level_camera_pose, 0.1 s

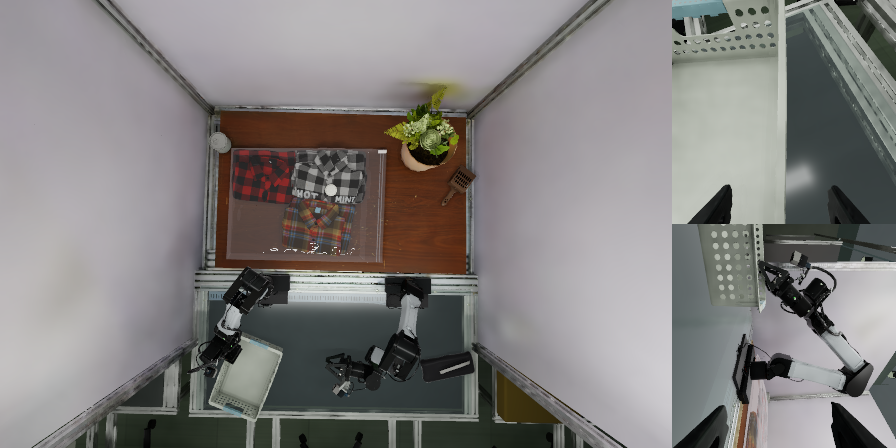R -27 1282 -486, -98 -1 22, 1 -100 -2, 68. L -440 1314 -473, -17 72 -67, -92 12 37, 63. Camera 1387, 0 100 5, 100 0 0
R493821128402499522501400498068 L390828132483572433408512537063

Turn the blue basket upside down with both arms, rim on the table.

L390830132482571432408512536062
